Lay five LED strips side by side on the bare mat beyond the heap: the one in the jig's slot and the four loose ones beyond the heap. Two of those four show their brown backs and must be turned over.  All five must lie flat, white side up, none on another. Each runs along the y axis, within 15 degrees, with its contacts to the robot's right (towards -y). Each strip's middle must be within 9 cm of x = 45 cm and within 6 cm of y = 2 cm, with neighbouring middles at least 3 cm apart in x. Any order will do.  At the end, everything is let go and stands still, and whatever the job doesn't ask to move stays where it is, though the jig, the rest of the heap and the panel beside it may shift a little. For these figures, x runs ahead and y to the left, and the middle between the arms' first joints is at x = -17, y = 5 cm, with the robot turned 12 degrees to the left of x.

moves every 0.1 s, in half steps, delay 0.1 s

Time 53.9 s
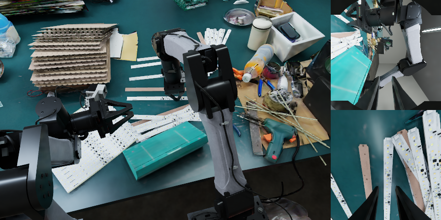C554 R510678395515599501500501400036 L476635348595501532500400502028

R503538496492500498500
R502530499494500497500
R500526500
R500528500
R500526500
R502526499
R502526499
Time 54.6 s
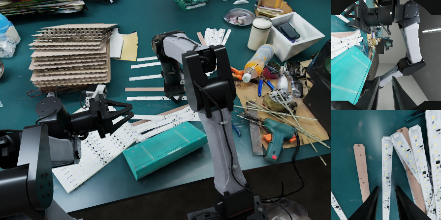C554 R510680395516599499500499400036 L476635348595501532500400503028

R502526499
R502526499
R502526499
R502526499
R500526500
R502526499
R502526499
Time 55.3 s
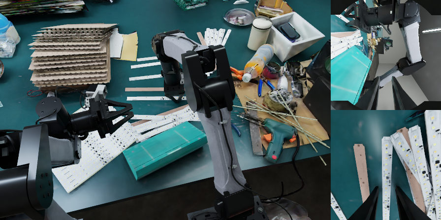C554 R510680395516599498500498400036 L476635348595501532500400503028

R502528499496500497475
R502530499496500497475
R503532494495500498487
R502532492495500498495
R502532492495500498495
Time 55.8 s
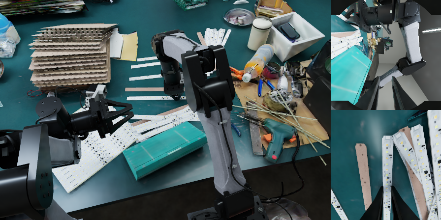C554 R510680395516599499500499400016 L476635348595501532500400503028

R502532492495500498495
R501514497497500499505
R499496503503500501500
R498484522505500502500
R497474540509500504500
R496450550515500506500
R499428544517500506500
R500418550524496507500
R502416565530492509500
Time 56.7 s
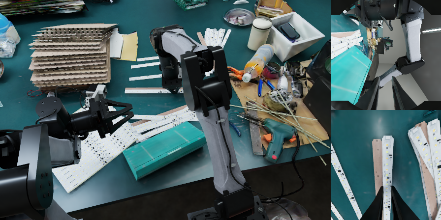C554 R508677402514599505500505400016 L476635348595501532500400503028

R503420608543486508500
R504422651557480507500
R507446670561478503500
R514476669558478497500
R516500631542482493500
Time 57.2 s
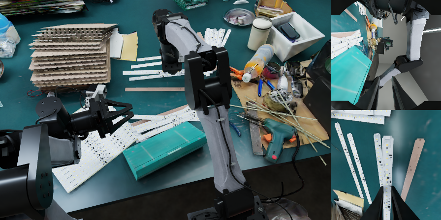C554 R506669420507596527507526404016 L476635348595501532500400503028

R516504603533486493500
R515492572526490493500
R513484552522494495500
R514468545520498496500
R514464542520500496500
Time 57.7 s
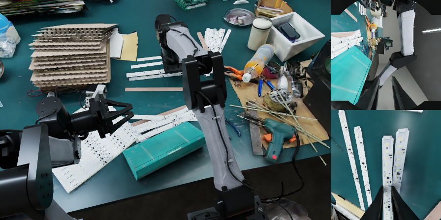C554 R507678430507594533515532406016 L476635348595501532500400503028

R514464538519500496500
R514462538519500496500
R514460538519500496500
R514460538519500496500
R512464534517500497500
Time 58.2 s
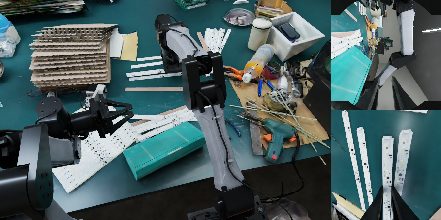C554 R507678431508593535515534407016 L476635348595501532500400503028

R511472524512500500500
R505480513507500501500
R501484506
R497486502
R496486500
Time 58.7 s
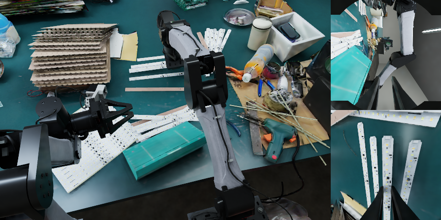C554 R509675435509591540515538409016 L476635348595501532500400503028

R496488500
R497488499
R497488499
R497488499
R497488499
R499488498
R500490500
R500490500
R499492498
R499496498
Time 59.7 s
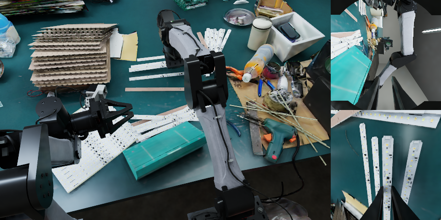C554 R509674435509591541515539409016 L476635348595501532500400503028

hold
R501504497
R498508497
R498508497
R499508498
R501508497
R501508497
R501508497
R501518497
R501526497497502499500
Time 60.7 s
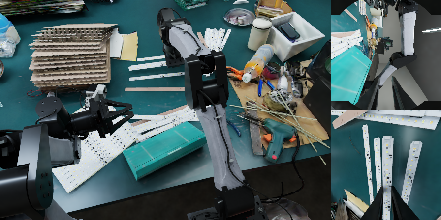C554 R509673435509591542515540410016 L476635348595501532500400503028

R501532497495502498500
R500530500
R502536499
R502540499495502498500
R501544497493502499514
R503544496492502498513
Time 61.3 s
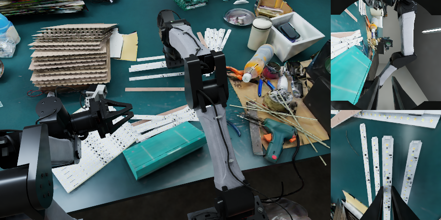C554 R509674435509591541515539409018 L476635348595501532500400503028

R502528499495502498508
R500514500497502499500
R500490500501504502500
R498468497504504503500
R500454459492510502500
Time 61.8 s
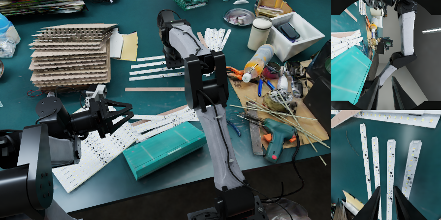C554 R509674435509591541515540409029 L476635348595501532500400503028

R500440422479514503500
R504456372458520498509
R504486335440524495509
R503530345438520491505
R507562364439518488500
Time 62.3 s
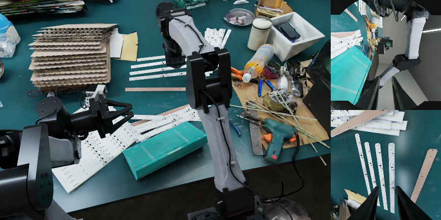C554 R510665423511595529506529404037 L476635348595501532500400503028

R509568401450512489500
R509568429460508490500
R507564446468504492500
R503562457471502493500
R503556460474502494500
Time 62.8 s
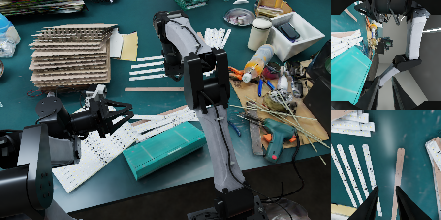C554 R511669412515598514501514401037 L476635348595501532500400503028

R501554461476502495500
R501548465479500496500
R501546465479500496500
R500542468479500496500
R499534473484500495500
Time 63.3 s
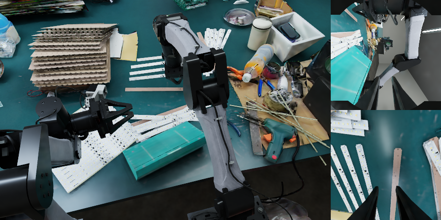C554 R511672410517598509500509400037 L476635348595501532500400503028

R500516484490500499500
R498494497
R501488502
R500488504
R501488506
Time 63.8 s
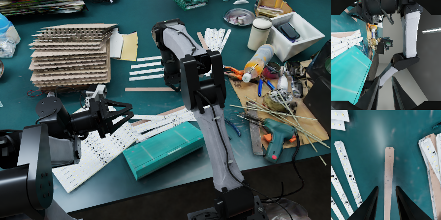C554 R511677406518598501501501400037 L476635348595501532500400503028

R501488506
R499488507
R499488507
R499488507
R501492506
R502494503
R501494502
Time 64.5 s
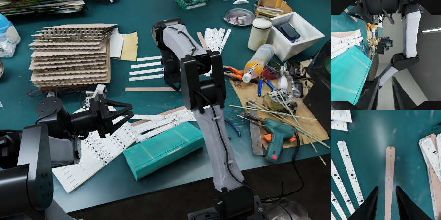C554 R511676407518598502500502400037 L476635348595501532500400503028

R501494502
R501494502
R501494502
R501494502
R501496502
R499496503
R498496501
R498496501
R501496502
R502506499499502498500
R503516496
R502522495496502497500
R503530494494502497500
R504538491491502496500
R504546491491502496500
R505552488488502495500
R505556488488502495500
R505556488488500495500
R505556488488500495500
R505556488488500495500
R505556488488500495500
R505556488488500495500
R505550488488500495500
R502534492494500497500
R503530494494500497500
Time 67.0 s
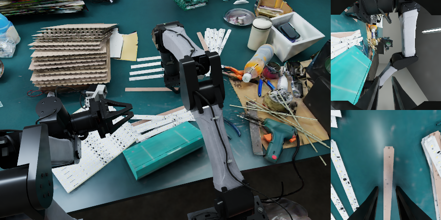C554 R511680406519598499500499400037 L476635348595501532500400503028

R503530494494500497500
R503528494494502497500
R503528494494502497500
R505528493494502497500
R503528494494500497500
R503528494494500497500
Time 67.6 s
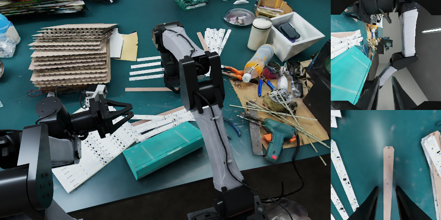C554 R511680406519598499500499400037 L476635348595501532500400503028

R503528494494500497500
R505528493494500497500
R505528493494500497500
R505532493494500497474
R505534493494500497474
R504534491494500497486
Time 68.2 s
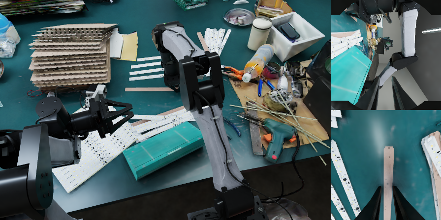C554 R511680406519598499500499400021 L476635348595501532500400503028

R501530490494500497495
R501530490494500497495
R504530491494500497495
R503502498500500500505
R500474504505500502500
R498446505511500503500
R495418507516500505500
R493388504531494503500
R493358499547486502500
R486348503562470504500
R477352524577454507500
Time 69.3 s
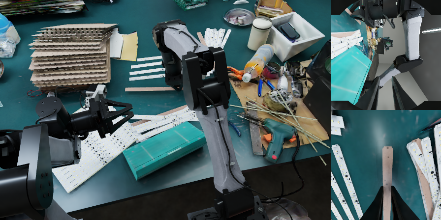C554 R512672402519598504502504400016 L476635348595501532500400503028

R473376538584442515500
R471394546586434519500
R466398553590428526500
R458390560590424535500
R454380562591422543500
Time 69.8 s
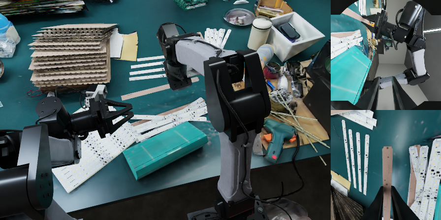C554 R510662397502592539532537413016 L476635348595501532500400503028

R452372561592420550500
R444368552587416554500
R438366541585414558500
R435362531582412562500
R435360518580410565500
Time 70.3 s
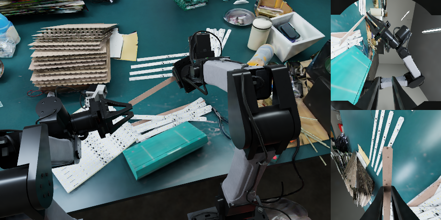C554 R508656401457569558543572445016 L476635348595501532500400503028

R433364507573410569500
R436380497565408571500
R437396485552410569500 L501500511500500500519
R441388480550414569500 L504500520500500500519
R449378483550430557500 L516500549500500500511
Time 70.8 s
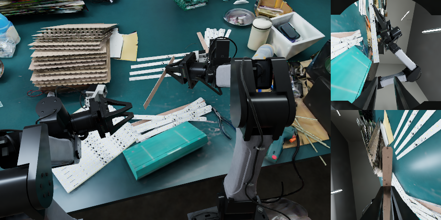C554 R499649403413530540521595476016 L476635349595501532500400503042

R460384481548444544500 L526500572
R470398480541460528500 L538502589
R475412484537472518500 L542504591
R482424487534480511500 L533506571
R483436491532486508500 L524506551500494500500
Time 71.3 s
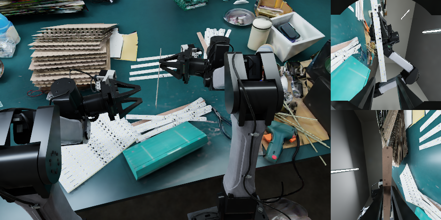C554 R494641402402505521502599487016 L482634363595500530500400502047

R489446492528488505500 L511508528500494500500
R490450494527490503500 L505508518
R490454494526492502500 L503504510
R490456494526492502500 L502502508
R491460496523494501500 L503500505
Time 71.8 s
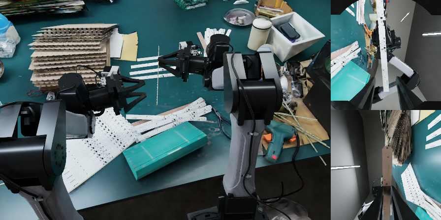C554 R493638401402502518500600490016 L484635367595501532499400503047

R495466496519496501500 L503502505
R498474497513498499500 L502502503
R501480497509500500500 L502502503
R500484500507500501500
R500484500506500499500
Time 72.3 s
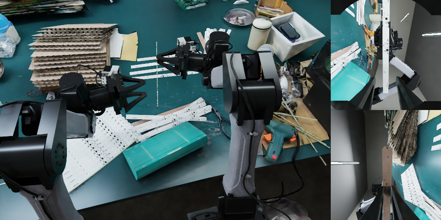C554 R492636401401501515500600497016 L484635368595500532499400503047

R502486499
R501488497
R501496497
R500506500
R500510500493500499500
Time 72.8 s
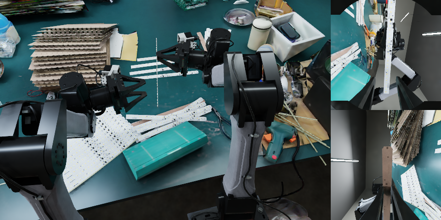C554 R492632400401500515500600502016 L484635368595500532500400502047

R501510502494500501500
R501508502
R501506502
R501506502
R501506502
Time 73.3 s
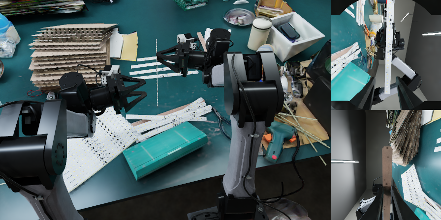C554 R492633400401500515500600500016 L484635368595501532500400502047

R501506502
R501506502
R501508502
R500510500
R500512500
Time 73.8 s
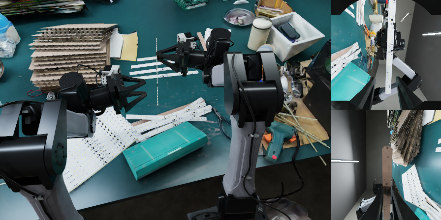C554 R492632400401500515500600501016 L484635368595501532500400502047

R500512500
R500510500
R500506500
R500504500
hold
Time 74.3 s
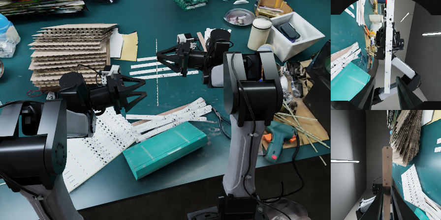C554 R492633401401500515500600500016 L484635368595501532500400502047

R500504500502502499500 L506500499503500501500
L512500500
R500504500506502499500 L526500502506500503500
R500504500508502498500 L536500503511498503500
R500502500506502499500 L544498505510496501500
L546496504508496502500
L532496505507494501500
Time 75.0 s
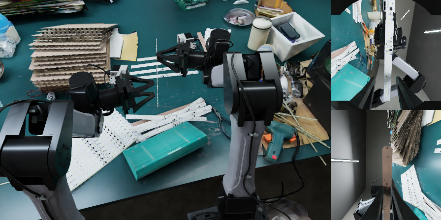C554 R492633401401500515500600502016 L491636368595501531501400500047

L520496507505494502500
L506496506504494500500
L500496504
L497496504503496501463
L499496503503498501463
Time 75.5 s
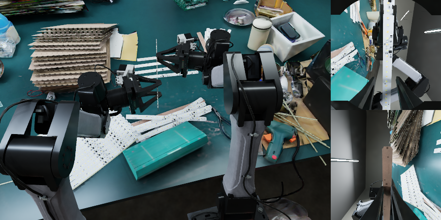C554 R492633400401500515500600503016 L495636368595501532501400499039

L498496501503498501481
L498496501503498501494
L500496500502498499494
L498496501502498499494
L498496501502498499505
L500496500
R500498500500500500534 L500496500
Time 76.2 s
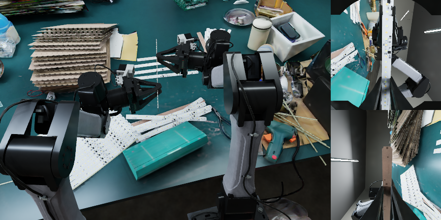C554 R492634400401500515500600503016 L495636368595501532502400498017

R500498500500498500534 L500496500
R511498496500498500519 L499496498
R522498495 L502496495
R538500495491500500500 L501498502505502502500
R550500491487500501500 L501500511510500506500
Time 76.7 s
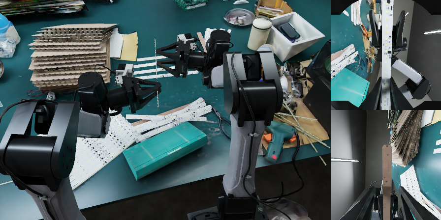C554 R493634400401500515500600503049 L495636369594501534502400498017

R544500501470508500500 L504504537524496514500
R530498509458514498500 L504510562535490522500
R519504526445530492500 L506520593549484535500
R519512547437544485500 L505540607553480546500
R529522560436556476500 L504552614557480557500
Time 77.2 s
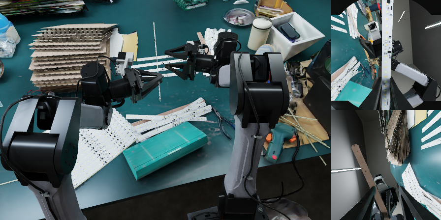C554 R499638402403505524501598481049 L496634379592502539512404476017

R535528563436560467500 L501558614558482564500
R545530548438562459486 L498564607557486574500
R552530533439562452486 L496570600555488579500
R566526511442562445493 L492574589552494585500
R577526494445560439500 L492576580548498590500
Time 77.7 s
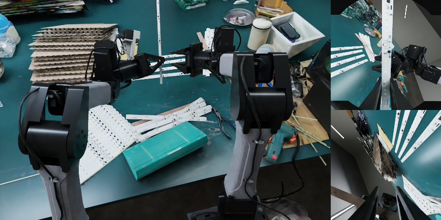C554 R506647412421538549507583445036 L496637401583516553548432445017

R589522471447556433500 L488580569543504593500
R598518455448554431500 L486582561537508596500
R606512436448550426500 L481586547531516597500
R612506422448546423500 L477588536526520600500
R617498410449542421500 L472590520517528600500
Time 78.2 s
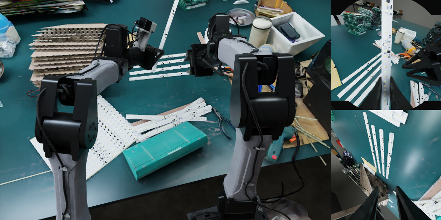C554 R520654409461578549514558420036 L494642417568538563571487431017

R621492401450538418500 L469592510511532602500
R611482404454530425500 L463594495504538601500
R601478410458524432500 L458600482495540601500
R578476427466516448500 L450610464482544599500
R560480439472512458500 L442614450472546598500
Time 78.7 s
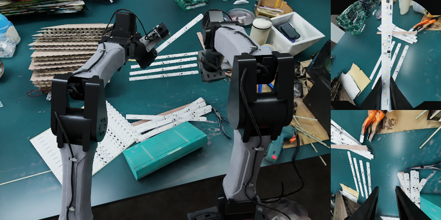C554 R536655397505595531518530406036 L489650423546564561551536422017

R541484454480508472500 L445630439461538579500
R527486467485508481500 L450642431454530562500
R520486475489506488500 L464632435456520540500
R516486480491506491500 L479608445463514523500
R513486482491504491500 L490568457473508513500
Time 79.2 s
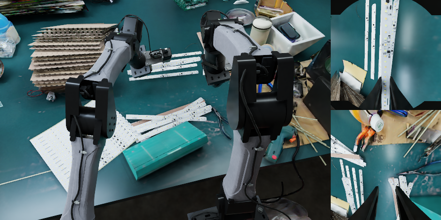C554 R541654392517595524519521404036 L481667419524586544521540411017

R513486482492504493500 L498536471482506505500
R511490483492504493500 L502520478488506502500
R506498483491504496500 L504520479487506501500
R504500486494502497500 L503522477487504501500
R501502493 L503524477486504499500
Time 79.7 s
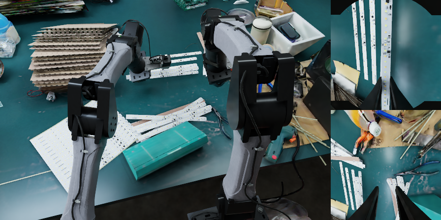C554 R543652391521595522517518403036 L480670417522589540518537409017

R500504496 L503526477486504499500
R499504498 L504524482488502500500
R500504500 L504512486492502498500
R500504500 L505500493
R500504500 L506496499
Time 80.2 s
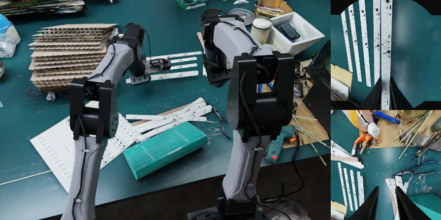C554 R543652390521595521517517403036 L480674414521592534517531407017

R498504501 L505494502
R498504501 L504496503
R498504501
hold
hold
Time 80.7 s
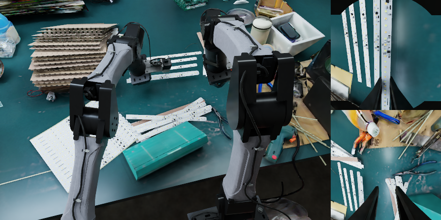C554 R543652390521596521517517403036 L480674414522591534516531406017

hold
L504508503
L506516503
L505522502498500501500
L505524502
L504524503498498501500
L501520502
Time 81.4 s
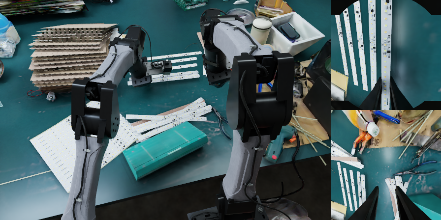C554 R543652390521596520517517403036 L481677414522592532516529406017

L502518503498498501500
L499518503
L499518503498498501514
L500516500498498501512
L501498502503498501508
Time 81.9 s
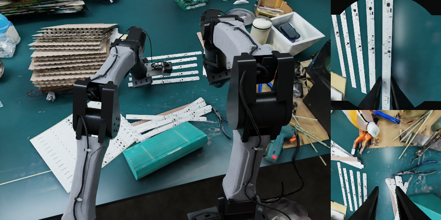C554 R543652390521596520517517403036 L481678414522592532516529406024

L499480503504498500500
L501458506509498500500
L500434509512498498500
L487414489511496499500
L473394467509494500500
L449370430507492501500
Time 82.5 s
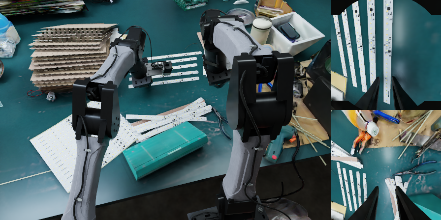C554 R543652390521596520517517403036 L481676413522592531516528405028

L433356409506490503500
L420368389506488503500
L411388380505484504500
L408422363498484505500
L414442362499486507500
